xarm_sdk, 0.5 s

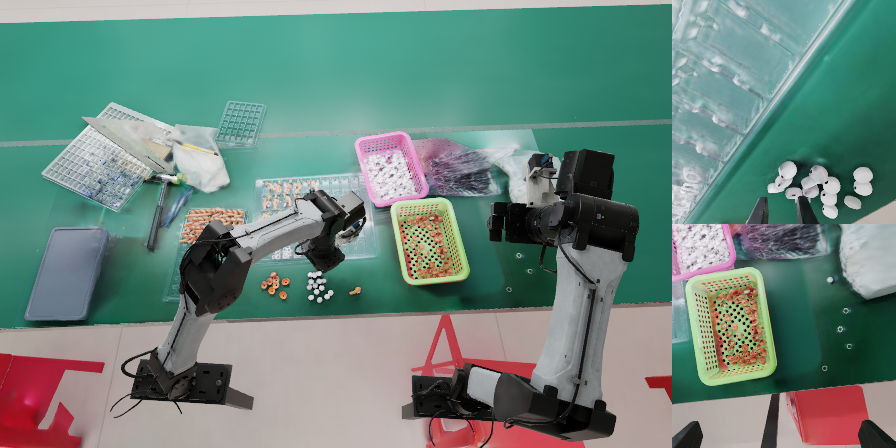R 275 -355 321, 46 0 -89, -1 -100 -1, 95. L 286 21 47, -6 7 -100, -75 -66 0, 19. Camera -85 -42 976, 46 3 -89, 6 -100 0
right.set_servo_cartesian([274.5, -354.6, 320.8, -179.3, -27.1, -1.0])
right.set_gripper_position(850)
left.set_servo_cartesian([285.7, 20.7, 46.7, -179.8, 5.4, -48.8])
left.set_gripper_position(170)

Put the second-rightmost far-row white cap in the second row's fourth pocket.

right.set_servo_cartesian([274.6, -354.7, 320.9, -179.3, -27.1, -1.0])
left.set_servo_cartesian([282.3, 20.6, 23.7, -180.0, 4.5, -48.7])
left.set_gripper_position(171)
